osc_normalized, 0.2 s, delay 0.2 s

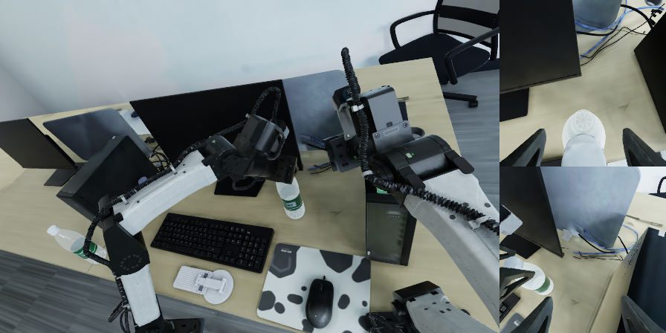R 289 -239 307, 83 20 -51, 24 -97 0, 66. L 342 -81 212, 56 -28 -78, -47 -88 -2, 73. Camera -148 -180 710, 70 26 -67, 5 -95 -32

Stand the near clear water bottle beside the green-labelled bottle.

[0.000, 0.000, 0.000, 0.000, 0.000, 0.000, -0.41, 0.001, 0.000, 0.003, 0.000, 0.000, 0.000, -0.54]
